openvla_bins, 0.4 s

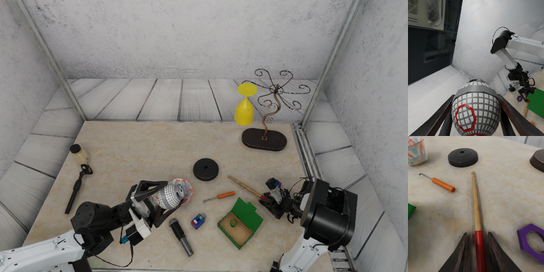R 246 255 949, -61 -2 79, 67 -55 50, 35. L -88 151 592, 90 -40 -16, 44 83 35, 64. Camera 895, -1 -66 -75

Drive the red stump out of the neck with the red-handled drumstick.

128 129 128 128 128 128 96 128 128 128 128 128 128 142
